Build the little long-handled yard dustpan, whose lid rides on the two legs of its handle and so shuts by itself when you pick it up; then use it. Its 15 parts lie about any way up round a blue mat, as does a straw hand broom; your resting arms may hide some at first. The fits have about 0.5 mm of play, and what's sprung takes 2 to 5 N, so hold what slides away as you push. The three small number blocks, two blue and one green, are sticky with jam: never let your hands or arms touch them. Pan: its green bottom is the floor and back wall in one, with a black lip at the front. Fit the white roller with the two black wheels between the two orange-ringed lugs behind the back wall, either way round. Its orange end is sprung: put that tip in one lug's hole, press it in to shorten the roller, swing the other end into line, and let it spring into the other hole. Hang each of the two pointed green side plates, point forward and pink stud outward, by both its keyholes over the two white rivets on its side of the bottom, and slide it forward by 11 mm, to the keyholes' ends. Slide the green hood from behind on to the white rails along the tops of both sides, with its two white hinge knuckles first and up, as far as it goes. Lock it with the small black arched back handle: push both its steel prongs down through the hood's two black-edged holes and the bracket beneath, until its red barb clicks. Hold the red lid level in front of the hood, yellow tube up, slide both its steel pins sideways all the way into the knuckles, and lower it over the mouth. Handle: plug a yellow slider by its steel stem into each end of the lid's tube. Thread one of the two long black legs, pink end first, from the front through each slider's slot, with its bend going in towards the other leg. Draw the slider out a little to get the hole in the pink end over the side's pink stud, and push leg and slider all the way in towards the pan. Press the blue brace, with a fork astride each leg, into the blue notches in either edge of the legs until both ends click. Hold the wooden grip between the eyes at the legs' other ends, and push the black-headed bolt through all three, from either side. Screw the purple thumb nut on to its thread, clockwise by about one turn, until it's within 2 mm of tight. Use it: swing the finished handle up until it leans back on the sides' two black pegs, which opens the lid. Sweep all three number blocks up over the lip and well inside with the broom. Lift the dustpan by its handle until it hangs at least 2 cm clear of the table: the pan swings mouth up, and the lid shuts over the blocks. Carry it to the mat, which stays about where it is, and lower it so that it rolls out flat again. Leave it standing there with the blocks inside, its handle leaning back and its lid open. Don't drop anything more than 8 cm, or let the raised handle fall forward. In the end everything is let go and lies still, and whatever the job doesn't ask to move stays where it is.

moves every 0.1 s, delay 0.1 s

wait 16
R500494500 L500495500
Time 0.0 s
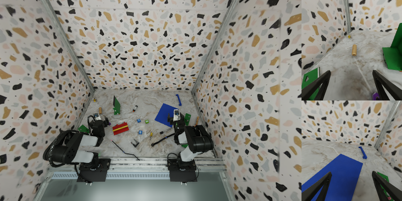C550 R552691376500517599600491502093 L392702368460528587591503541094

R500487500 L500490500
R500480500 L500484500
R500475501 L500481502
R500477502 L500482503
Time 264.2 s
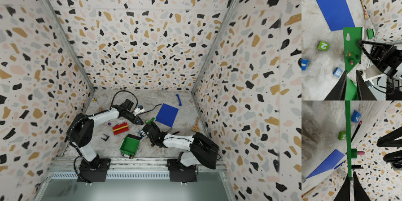C550 R513695352497545589443426536007 L494695349579560489544432441022

L498497500
L498497500
L498497500
L498497500
L498497500
L499497500
L499498500
hold
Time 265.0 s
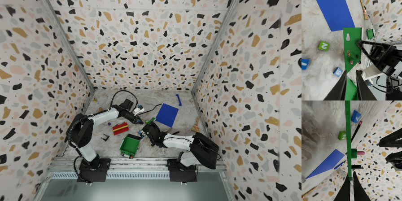C550 R513695352497545589443426536007 L493695349579560490544432441022

hold
hold
R496494492498500501494 L493504506504500500512
R492488483496501503494 L486509512507499500512
R491481476495502504494 L480513516510499501507
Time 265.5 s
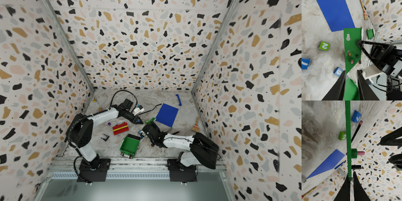C550 R513695352497546589443426536007 L493695349579560490544432441027

R490471474496503506494 L478517516511499501500
R496472474495505507494 L474522517513500502500
R502477473493506507494 L470525520516500503500
R506486480494506504494 L476521516514500503500
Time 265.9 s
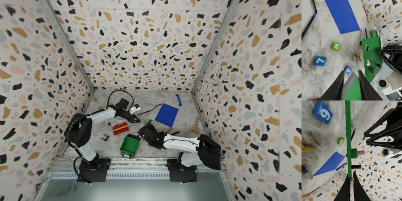C550 R507689343492551586449424540007 L485698356580560497544438435033

R507492483492507506494 L473521516516500504500
R505496486491508507494 L470522516518500505500
R501496485490508509494 L466524517518500506500
R496499483487509513494 L461524512520502508500
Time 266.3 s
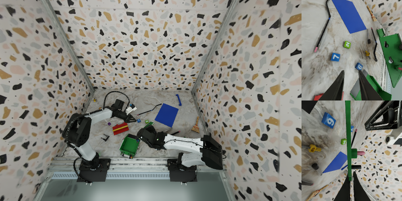C550 R507687338494557582457424549007 L476702362580560506545448428033

R495505482485510514494 L460523506523504509500
R497507486487507510494 L471518500518504508500
R497510486486508510494 L478512488518509508500
R495511485484510511494 L484507478518513509500
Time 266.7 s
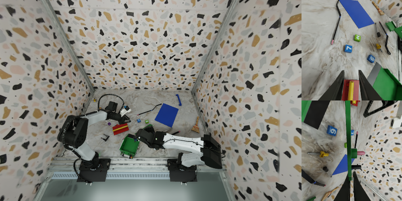C550 R505688333492564576472425560007 L465706364577562515545463419033

R493510484483512512494 L487506463516516509500
R493510484483512512494 L490504457513517508500
R496508485485510510494 L493507461508515508500
R496510485485511510494 L497509457505515507500
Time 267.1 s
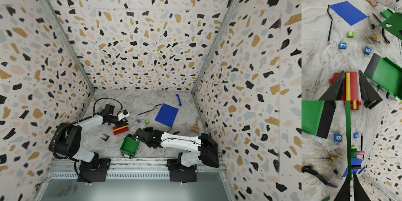C550 R502691330492573568488432572007 L462702356577562515533481408033

R495511485484513510494 L499510453502515507500
R496508488487510508494 L500512459500512506500
R496508487486512508494 L500511463499511505500
R496509486484514509494 L499512465498510505500
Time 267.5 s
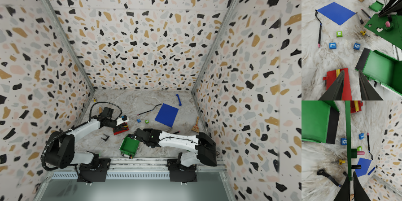C550 R499694326491580559502441581007 L463700346577563510521490403033

R494510484482516509494 L499512461497511505500
R495512483481518509494 L499510459498512504500
R496512483480519509494 L499510458497512504500
R497512483480520508494 L498511457497512504500
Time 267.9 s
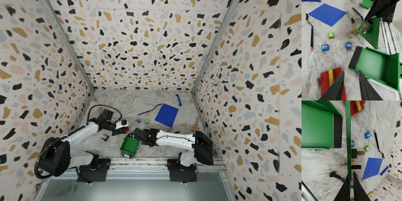C550 R496697322491587548520454587007 L463699337577564504511494401033

R497510484481519507494 L498512457496512504500
R496509483482518506494 L497512457496512504500
R497507484483517505494 L496512454496513503500
R498507485484516504494 L495512451496514503500
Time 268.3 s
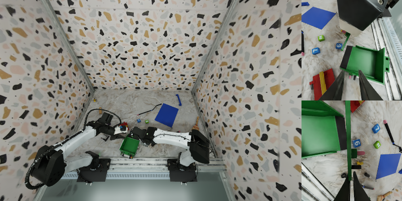C550 R493700319491593536539470587007 L463698327576565497499497400033

R499506486485516503494 L493512446496516503500
R499505486485515503494 L492512444496518503500
R498505486486515502494 L491513449495516503500
R498504486486515502494 L491514455494514503500
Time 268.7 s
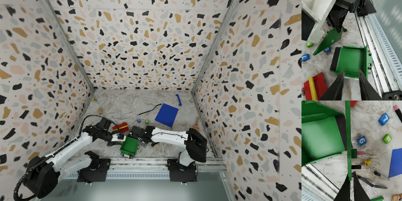C550 R491701316491596526554483583007 L462698314574566489483502401033

R498504486486515501494 L492514467493509503500
R499504486485515501494 L494513477493505503500
R499504486485515501494 L496512484493503503500
R499504485485515501494 L497512487493502503500
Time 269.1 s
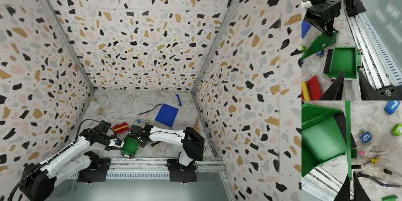C550 R489703314491598518564492576007 L461698307573566484476504403033

R499503485485515500494 L498512488493502503500
R499502485486515500494 L498512489493501503500
R499501485486515499494 L498512489493501503500
R499502484485515499494 L497512489493501503500
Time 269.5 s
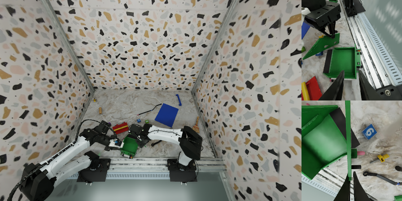C550 R487704313490599508576502564007 L461698307573566484475504403033

R499503484484515498494 L497511489493501503500
R500504483484515498494 L497511490493501503500
R501504481483515497494 L497511490493501503500
R501505479482515497494 L498511490493501503500
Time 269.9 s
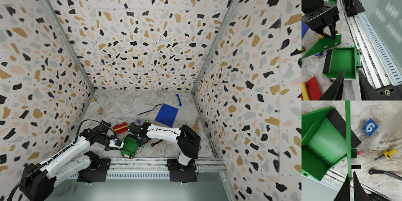C550 R485704312489599501585509551007 L461698307573566483474504403033

R501506479482515496494 L498511490493501503500
R502506478481515495494 L498511490493501503500
R503507478481514495494 L498511490493501503500
R503507477481514494494 L498511490493501503500
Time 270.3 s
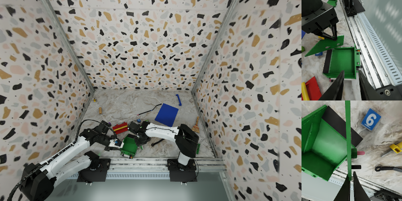C550 R483704312487599492592514536007 L461698306573566483474504403033

R503507477481514494494 L498511490493501503500
R503507476481514493494 L498510492493500502500
R504506479484510494494 L498506494495500501500
R505506482487505495494 L499502497
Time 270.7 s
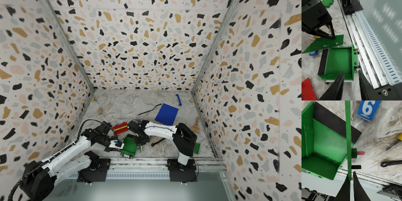C550 R482704311487598485596516522007 L461700305571567480473499404033

R506505484490502495494
R506505486491500495494
R506505487492500495494
R506505487492499496494
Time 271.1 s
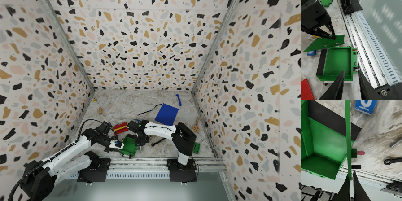C550 R482704310486597481597517515007 L460701304571567479473498404033

R507505488493499496494
R506505488493499496494
R507505488493499496494
R507505488493498496494
R507505488493498496494
R507505488493498496494
R507505488493498496494
R507505488493498496494
R506504490494498496494
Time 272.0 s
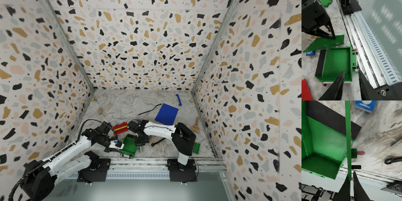C550 R482704309486597479597517514007 L460701303571567478473497404033

R505504492496498496494
R505504494497498497494
R506504494498499497494
R506504494498498497494
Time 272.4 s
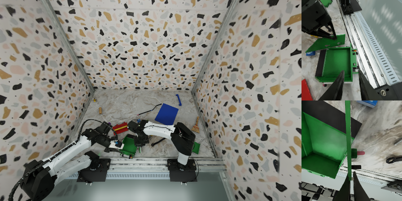C550 R481704308486596477598517514007 L460701303571567478473497404033

R505504494498498497494
R506504494498499497494
R506504494498499497494
R506504494498499497494
R506504494498499497494
R506504494498499497494
R505504494498499497494
R505504495498499497494
R504504493495503496494
R503504492492507495494
R502504490490511494494
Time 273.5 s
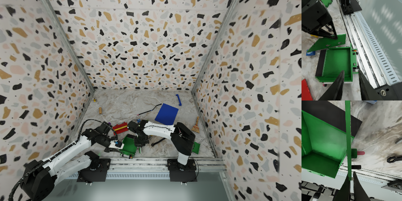C550 R481704307486596474598517513007 L460701303571567478473497404033

R501504491489514493494
R499503493489515493494
R498502494490516493494
R498501496491516493494
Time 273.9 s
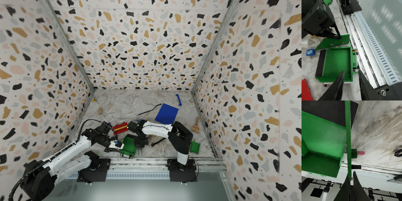C550 R481706305487593465599514500007 L460701303571567478473497404033

R497500497491516494494
R496499499491516494494
R495497500492516494494
R494496501493515494494
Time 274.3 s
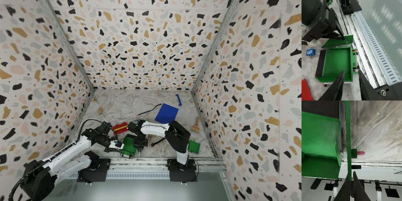C550 R480707302487589456599507485007 L460701303571567478473497404033

R494495502494514495494
R494495503495511496494
R495494504496510497494
R495494504498507498494
